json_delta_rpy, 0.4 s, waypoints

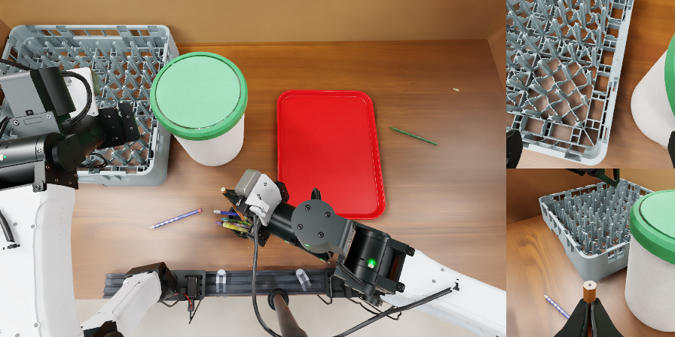R 168 69 300, 46 83 -31, 86 -50 -6, 4. L 323 313 297, 63 13 -77, 19 -98 -1, 93. Camera 63 30 785, 31 0 -95, -2 -100 0

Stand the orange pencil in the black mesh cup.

{"right": {"position": {"x": -18.6, "y": -18.2, "z": -78.5}, "rotation": {"roll": -0.5, "pitch": -4.0, "yaw": 4.1}, "grip": 0.00}, "left": {"position": {"x": 0.0, "y": -0.1, "z": 0.2}, "rotation": {"roll": 0.1, "pitch": -0.1, "yaw": 0.1}, "grip": 1.00}}
